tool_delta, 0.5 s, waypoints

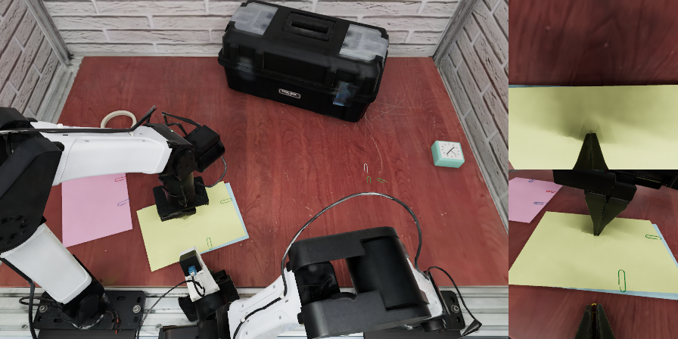R -107 695 199, -33 43 84, 91 -9 40, 7. L -153 690 318, -8 100 -1, 94 8 33, 0. Camera 707, 0 85 53, 100 0 0

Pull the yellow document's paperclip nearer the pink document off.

R529555508498493505493 L535537482500501509500
